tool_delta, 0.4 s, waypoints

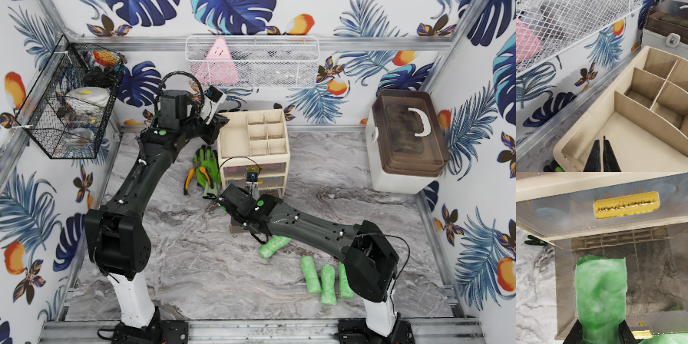R -22 820 412, -8 83 55, 99 10 0, 27. L -93 649 615, 64 44 63, 69 4 -72, 5. Camera 944, 1 83 56, 100 -1 0

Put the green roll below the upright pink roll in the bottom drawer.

R520469514514504497495 L475502507498492494501
